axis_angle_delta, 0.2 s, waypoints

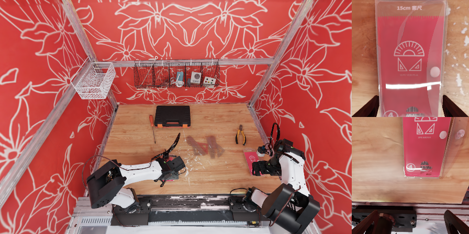R 127 -391 107, 1 2 -100, 0 -100 -2, 93. L 154 124 31, 29 3 -96, 4 -100 -2, 84. Camera -131 61 897, 64 1 -77, -1 -100 -2

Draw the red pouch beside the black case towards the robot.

right position: 0.0 0.0 0.0; rotation: 0.46 0.82 -0.34 0.1; gripper: 9.3
left position: 0.0 -0.5 -0.9; rotation: -0.04 -0.30 0.95 8.0; gripper: 4.3
